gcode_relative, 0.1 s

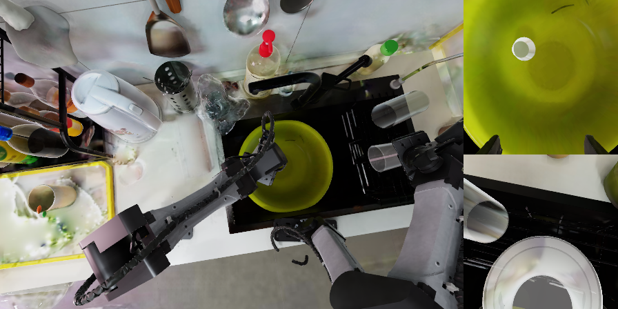R 236 -471 318, 27 -50 -82, -92 -40 -6, 63. L 204 -94 201, 19 -35 -91, -37 -89 27, 66. Camera 150 -4 873, 13 2 -99, 1 -100 -2

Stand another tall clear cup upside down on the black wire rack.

T1 G91 G1 X0.8 Y-4.6 Z-5.1 A-2.7 B0.2 C0.1 S22.6
T2 G91 G1 X2.7 Y-10.3 Z-17.3 A1.9 B-2.5 C1.8 S66.1
